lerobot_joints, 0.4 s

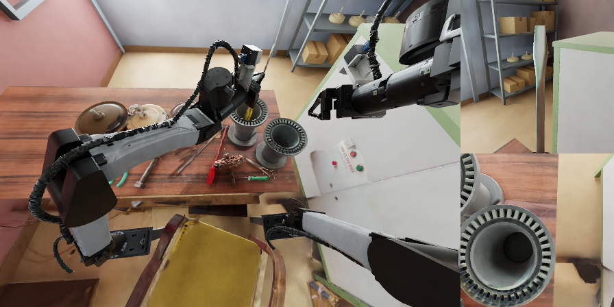R joints -13 78 99 -84 -7 -11, 279 -353 316, 46 1 -89, 0 -100 -2, 93. L joints -50 126 101 29 0 0, 428 -198 310, 64 -76 7, -76 -65 0, 5. Camera 53 -57 588, 41 -8 -91, -9 -99 5
{"right_j1.pos": -12.7, "right_j2.pos": 78.3, "right_j3.pos": 99.0, "right_j4.pos": -84.0, "right_j5.pos": -6.7, "right_j6.pos": -11.2, "right_grip.pos": 100, "left_j1.pos": -49.7, "left_j2.pos": 125.7, "left_j3.pos": 100.5, "left_j4.pos": 29.5, "left_j5.pos": 0.0, "left_j6.pos": 0.1, "left_grip.pos": 5}

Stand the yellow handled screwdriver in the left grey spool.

{"right_j1.pos": -12.7, "right_j2.pos": 78.3, "right_j3.pos": 99.0, "right_j4.pos": -84.0, "right_j5.pos": -6.7, "right_j6.pos": -11.2, "right_grip.pos": 100, "left_j1.pos": -49.8, "left_j2.pos": 133.8, "left_j3.pos": 100.3, "left_j4.pos": 32.0, "left_j5.pos": -0.1, "left_j6.pos": -0.2, "left_grip.pos": 0}
